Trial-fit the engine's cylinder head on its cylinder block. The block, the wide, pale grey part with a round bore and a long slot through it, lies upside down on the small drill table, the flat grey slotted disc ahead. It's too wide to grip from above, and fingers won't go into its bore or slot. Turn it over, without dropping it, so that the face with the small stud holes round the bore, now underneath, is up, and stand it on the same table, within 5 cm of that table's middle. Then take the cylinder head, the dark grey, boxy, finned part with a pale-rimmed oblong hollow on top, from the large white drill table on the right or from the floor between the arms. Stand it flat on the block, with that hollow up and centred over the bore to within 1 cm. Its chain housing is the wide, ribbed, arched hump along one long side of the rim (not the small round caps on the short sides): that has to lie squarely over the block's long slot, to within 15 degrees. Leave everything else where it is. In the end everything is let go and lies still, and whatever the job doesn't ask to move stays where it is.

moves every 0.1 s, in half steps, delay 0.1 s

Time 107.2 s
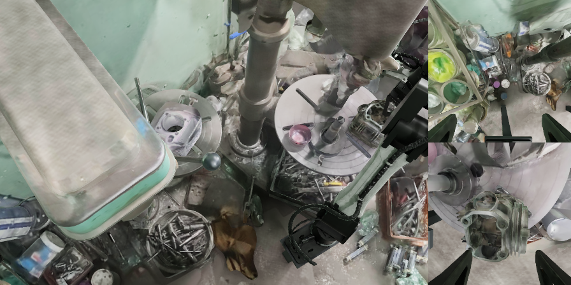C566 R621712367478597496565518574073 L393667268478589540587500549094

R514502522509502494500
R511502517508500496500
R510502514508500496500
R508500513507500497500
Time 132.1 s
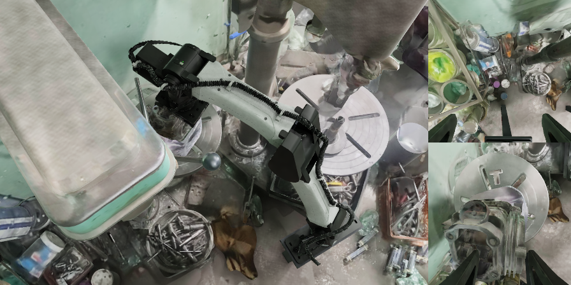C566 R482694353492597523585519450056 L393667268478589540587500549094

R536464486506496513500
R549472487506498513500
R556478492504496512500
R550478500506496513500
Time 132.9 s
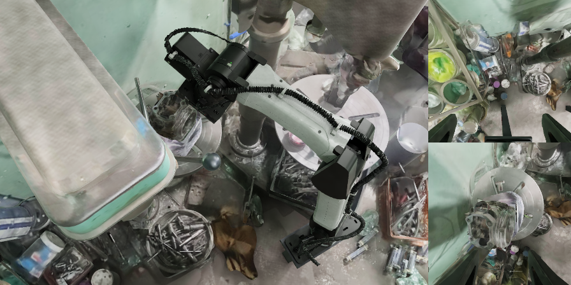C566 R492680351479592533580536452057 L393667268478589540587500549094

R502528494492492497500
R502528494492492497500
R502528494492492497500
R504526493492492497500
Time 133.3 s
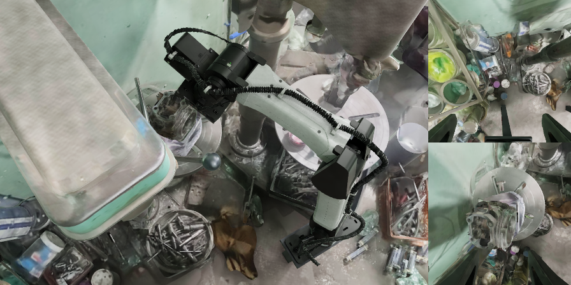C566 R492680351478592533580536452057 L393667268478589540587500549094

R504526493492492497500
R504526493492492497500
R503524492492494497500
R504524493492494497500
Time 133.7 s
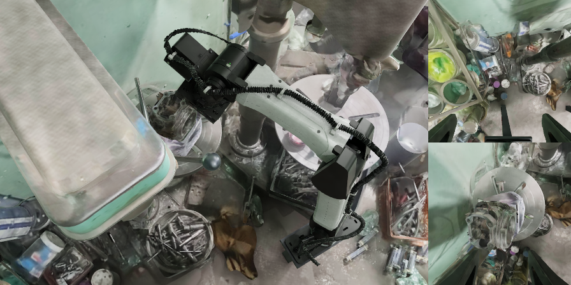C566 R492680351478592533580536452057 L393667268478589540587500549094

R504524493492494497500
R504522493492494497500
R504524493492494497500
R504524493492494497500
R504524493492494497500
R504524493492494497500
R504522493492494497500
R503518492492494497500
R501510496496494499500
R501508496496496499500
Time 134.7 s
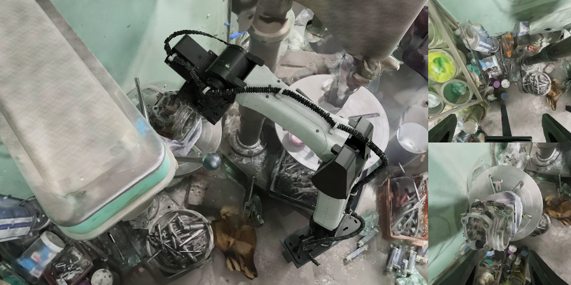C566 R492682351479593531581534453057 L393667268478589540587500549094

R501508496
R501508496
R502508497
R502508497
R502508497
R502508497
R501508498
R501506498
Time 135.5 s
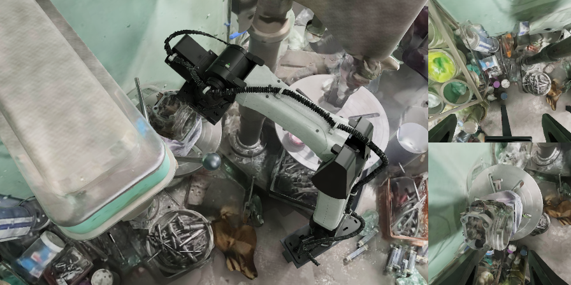C566 R492682351479593530581534453057 L393667268478589540587500549094

R499506497
R499504497
R499504497
R499504497
R499504497
R499504497
R501504498
R501504498
R501504498
R501504498
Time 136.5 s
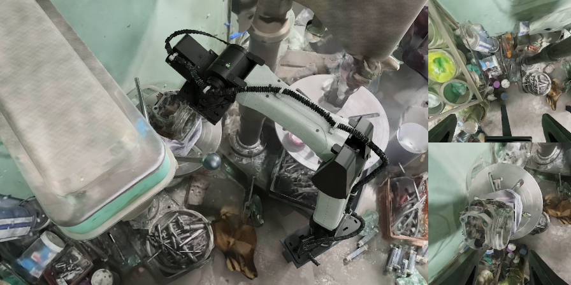C566 R492683351478593529582534453057 L393667268478589540587500549094

R501504498
R501504498
R501504498
R501504498
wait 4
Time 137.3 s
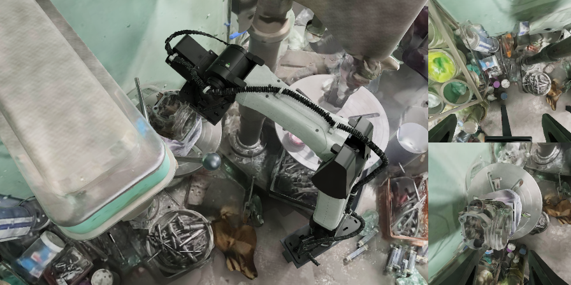C566 R492683350479593529582533453057 L393667268478589540587500549094

hold
hold
hold
hold
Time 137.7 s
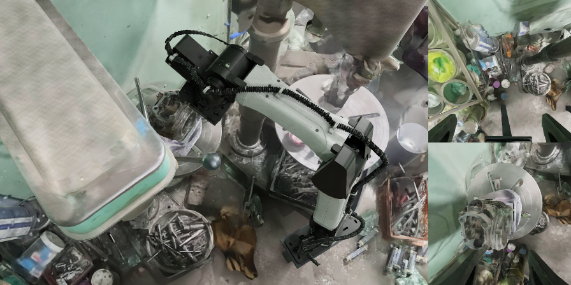C566 R492683350479593529582533453057 L393667268478589540587500549094

done
